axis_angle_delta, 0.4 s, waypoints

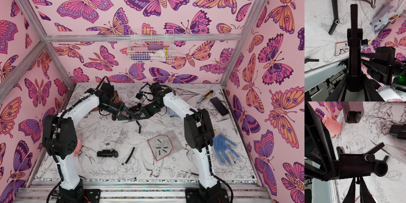R 370 23 128, -16 74 -66, 69 -39 -61, 7. L 356 66 162, -12 -81 -57, 62 -51 60, 30. Camera -116 -51 884, 62 0 -78, 0 -100 -1

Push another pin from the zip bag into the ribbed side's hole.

right position: -0.5 -0.5 -0.4; rotation: -0.48 0.88 0.00 1.6; gripper: 2.0
left position: 0.6 0.3 0.0; rotation: 0.26 -0.94 0.22 1.9; gripper: 0.0
